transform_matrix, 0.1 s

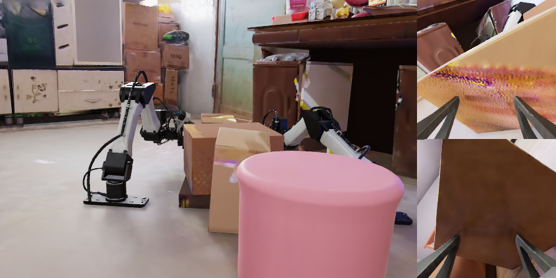R 480 20 133, -15 99 1, 45 8 -89, 93. L 458 198 149, 19 -98 -2, -87 -16 -47, 90. Camera -1049 4 439, 98 10 -20, 10 -99 2
right matrix: 0.882 0.448 -0.145 0.480 0.123 0.078 0.989 0.020 0.454 -0.891 0.014 0.133; gripper: 0.093
left matrix: -0.460 -0.866 0.195 0.458 -0.113 -0.161 -0.981 0.198 0.880 -0.473 -0.024 0.149; gripper: 0.090

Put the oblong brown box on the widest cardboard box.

right matrix: 0.877 0.452 -0.161 0.472 0.134 0.091 0.987 0.036 0.461 -0.887 0.019 0.136
left matrix: -0.480 -0.860 0.174 0.454 -0.098 -0.144 -0.985 0.178 0.871 -0.490 -0.015 0.152
